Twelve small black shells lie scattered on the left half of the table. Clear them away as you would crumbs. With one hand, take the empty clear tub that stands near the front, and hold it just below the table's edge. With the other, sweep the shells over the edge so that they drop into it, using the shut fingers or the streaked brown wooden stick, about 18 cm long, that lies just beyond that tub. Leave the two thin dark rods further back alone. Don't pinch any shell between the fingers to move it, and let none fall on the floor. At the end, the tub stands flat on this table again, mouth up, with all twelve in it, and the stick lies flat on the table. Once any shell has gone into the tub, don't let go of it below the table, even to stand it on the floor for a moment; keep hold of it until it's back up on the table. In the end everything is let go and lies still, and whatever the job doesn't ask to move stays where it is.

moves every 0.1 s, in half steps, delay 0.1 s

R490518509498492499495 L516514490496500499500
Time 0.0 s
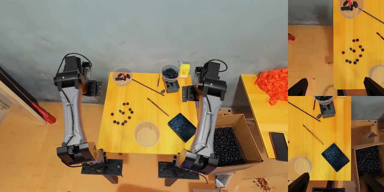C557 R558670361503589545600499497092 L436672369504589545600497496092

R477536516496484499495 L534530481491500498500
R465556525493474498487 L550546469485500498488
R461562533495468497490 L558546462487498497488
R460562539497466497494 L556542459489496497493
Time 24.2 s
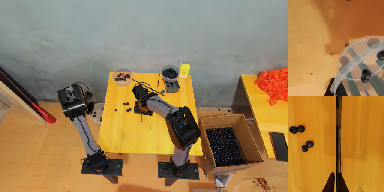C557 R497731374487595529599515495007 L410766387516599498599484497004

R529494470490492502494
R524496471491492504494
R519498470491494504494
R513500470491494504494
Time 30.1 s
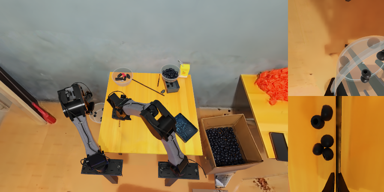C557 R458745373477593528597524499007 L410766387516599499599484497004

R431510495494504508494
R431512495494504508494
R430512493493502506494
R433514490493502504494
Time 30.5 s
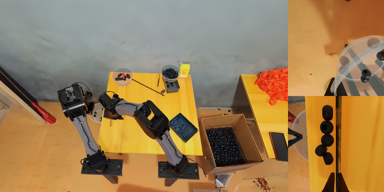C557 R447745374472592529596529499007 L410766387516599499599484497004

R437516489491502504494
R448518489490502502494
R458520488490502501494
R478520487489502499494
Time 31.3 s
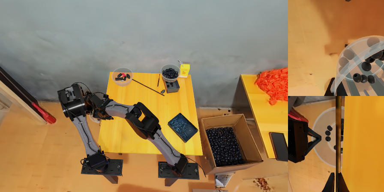C557 R432746374467590529594535498007 L410766387516599499599484497004

R560428483491500506494
R562422486493500506494
R574428498496500501494
R586444499496498493494
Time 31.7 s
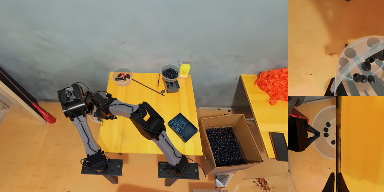C557 R439737373465589529593537496007 L410766387516599499599484497004

R601462493494496485494
R582474489495494487494
R586480490496494484494
R591482491496494484494
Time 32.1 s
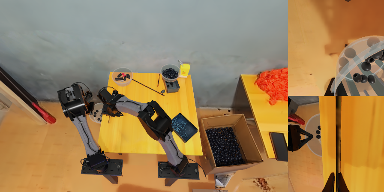C557 R450735373471592528595532496007 L410766387516599499599484497004

R608484495497496482494
R590480498498496486494
R591478499500496485494
R593480499502496483494
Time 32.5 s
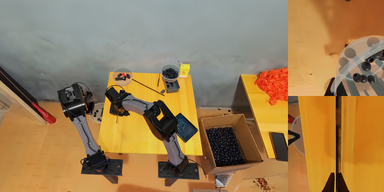C557 R461734374476594526597526496007 L410766387516599499599484497004

R611486496501496479494
R593484499501498481494
R595484499501496481494
R597484498501496481494
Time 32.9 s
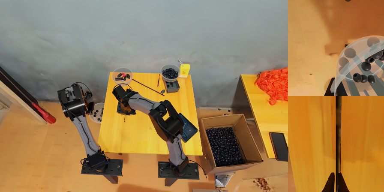C557 R472734375483595527598519496007 L410766387516599499599484497004

R612488494500496477494
R594486497501496481494
R594486495501496481494
R597488494499494480494
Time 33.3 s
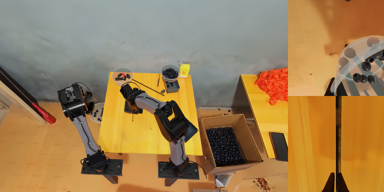C557 R484734376489596527599513496007 L410766387516599499599484497004

R612488494498496478494
R608502495501496479494
R592516489499496482494
R566520485498494484494
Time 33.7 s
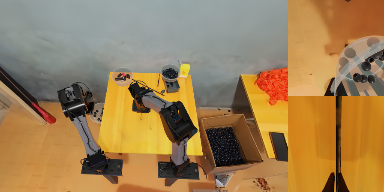C557 R499736377498597526600503495007 L410766387516599499599484497004

R540522494502494491494
R521520503505496497494
R517524504505498497494
R517524504
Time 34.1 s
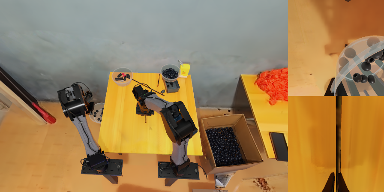C557 R501739375500597525600501497007 L410766387516599499599484497004

R517524504
R518524499
R518528497
R520528497
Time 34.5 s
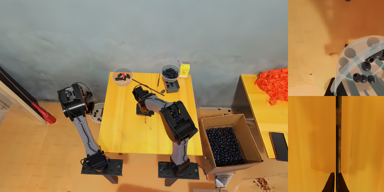C557 R501741377499596528600501498007 L410766387516599499599484497004

R519530495
R519528495
R519522495
R519518495
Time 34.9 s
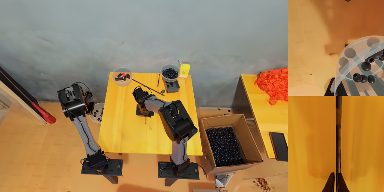C557 R501744376499596527600501498007 L410766387516599499599484497004

R519514495
R521514495
R521514493
R521514493497500495494
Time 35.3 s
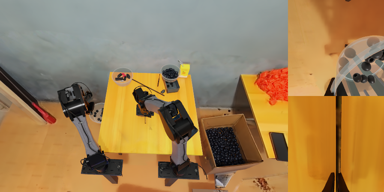C557 R501744377499596528600502498007 L410766387516599499599484497004

R517510494
R512506497
R506502499
R503502497
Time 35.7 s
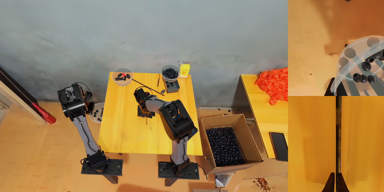C557 R503745376501596527600500498007 L410766387516599499599484497004

hold
R501502496
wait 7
R501500498498500500522 L477500500
R501500498498500500522 L453502502
R501500498500500500519 L429504504
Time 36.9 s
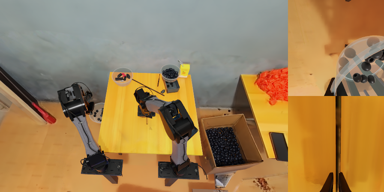C557 R504745376501596527600499497026 L409766388516599499599484497004

L411506498
R498500499 L428504492
R497500497 L451484486496506499498
R497500497 L467462486496508499498
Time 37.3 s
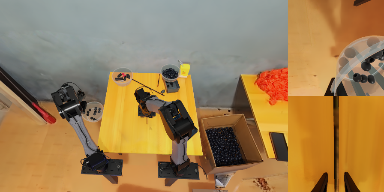C557 R504745376502596527600499497029 L396767389516599501599484500004

R497486497 L480434487496508499498
R497474497 L491414488496506499498
R496460499 L494400485
R500424498 L495364487
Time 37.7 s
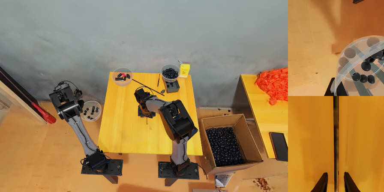C557 R504745376502596527600499497029 L394761388518598497598482498004

R502386500 L492332492
R497390511505500505500 L490358494503502505498
R512378507508500506500 L502362485
R535382491 L516370475
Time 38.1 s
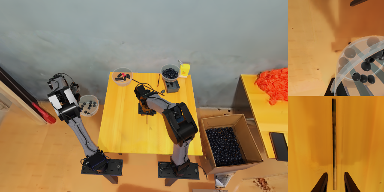C557 R505734375502596526600498497029 L393743390517599500599483497004

R547386482 L546390470
R544386485505496505500 L568404474
R532404488505494505500 L573424477
R520426489503494503500 L587452478
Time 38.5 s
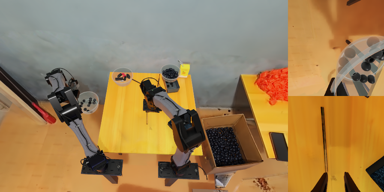C557 R513721372504596526600498495029 L400731388517599499598483496004

R511440495503494505500 L590472479
R508444498503496505500 L592482479
R503446503508496506500 L563478494507496504498
R498448509510496508500 L559474504512494505498
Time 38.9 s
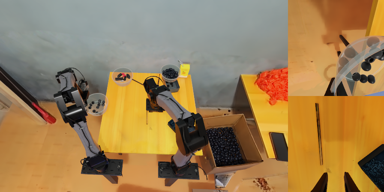C557 R516719370505597523600496496029 L415731383519598492598481495004

R492454510510496508500 L564476506514494505498
R493456512510498508500 L579478501514494505498
R491458513510498508500 L565478504513496503498
R491458515510498508500 L566478506513494503498
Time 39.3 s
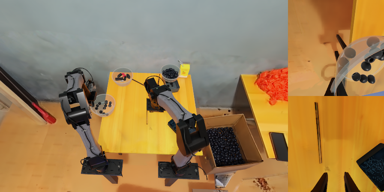C557 R517718370504597523600496497029 L426730382517598492598483495004

R493464514510498508500 L568480507513492503498
R496476507505498505500 L583482501513494501498
R498492500 L565480504513496501498
L560486507513494501498
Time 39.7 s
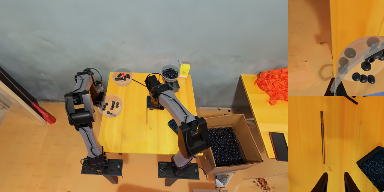C557 R516712371501596528600500498029 L437730381516598492599484494004

L550494508515492500498
L545498505512492499498
L533506508512494499498
L518508514514496498498
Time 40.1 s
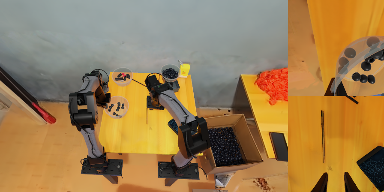C557 R516712371501596527600500498029 L443733380515599492599485496004

L507512513514496498498
L507512513514496498498
L507510513512498499498
L508504515512498499498
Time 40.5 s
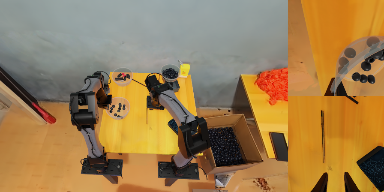C557 R516712371501596527600500498029 L443737380515599494599485497004

L507504513512498499498
L507508511510498498498
L508510508508500498498
L507508511508500498498
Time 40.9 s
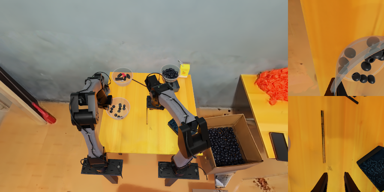C557 R516712371501596527600500498029 L443738380515599495599485498004

L508506508508500498498
L507506504506500499498
L507504504
L507504502
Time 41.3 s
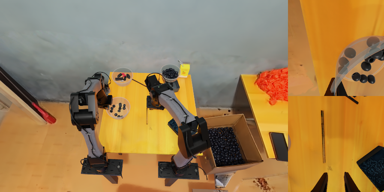C557 R516712371501596527600500498029 L444738381515599497599485497004

L507504502
L507504502
L504504501
L504502501
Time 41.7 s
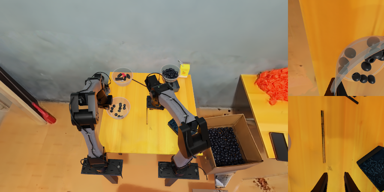C557 R516713371501596527600500498029 L444738381516599498599484497004

L504502501
L504502501
hold
hold
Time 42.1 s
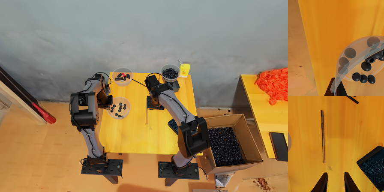C557 R516713371501596527600499498029 L444739381516599498599484497004

hold
L501502498500500500533
L501502498500500500533
L500498500500500500522
L495492505
L494490508
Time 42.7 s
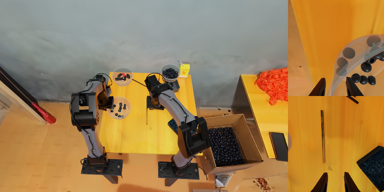C557 R516713371501596527600499498029 L445740381516599498599484497035

L494490508
L491472506
L491454506
L484422502
L478398493
L462378487
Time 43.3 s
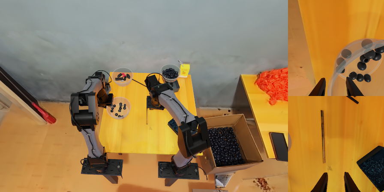C557 R516713371501596527600499498029 L444734384515599500599485497035

L454370481
L450380474494504500500
L450394465489506499500
L463420462487506499500
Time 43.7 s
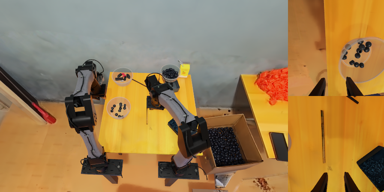C557 R516713371501596527600499498029 L436713387515599505599485499035

L474444461487508497500
L489476464485508498500
L496494468485506498500
L498502476489506499500
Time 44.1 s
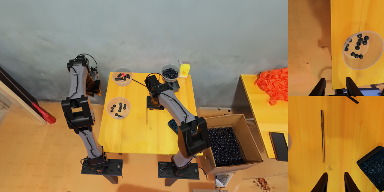C557 R516713371501596527600499498029 L433706385515599503599485498035

L497502482491504498500
L497504486493504498500
L497502486494504500500
L498502490494504500500
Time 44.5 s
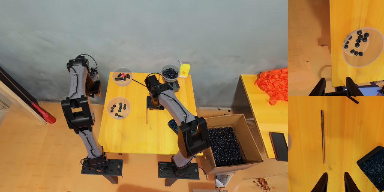C557 R516713371501596527600499498029 L433706383516599501599484497035

L499504494
L498502499
L498504500
hold
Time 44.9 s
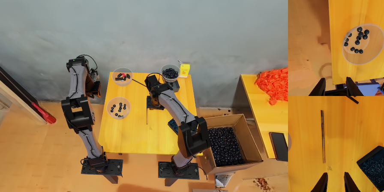C557 R516713371501596527600499498029 L433706382516599499599484496035

hold
hold
hold
hold
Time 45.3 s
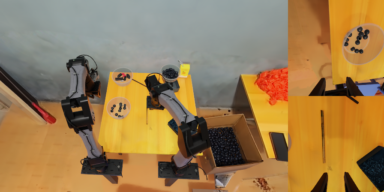C557 R516713371501596527600499498029 L433706382516599499599484496035

hold
hold
hold
hold
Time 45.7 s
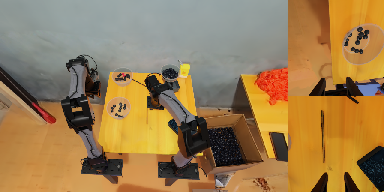C557 R516713371501596527600499498029 L433706382516599498599484496035

hold
hold
hold
hold
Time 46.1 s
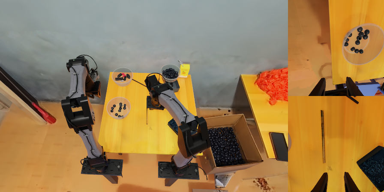C557 R516713371501596527600499498029 L433706382516599498599484496035

done
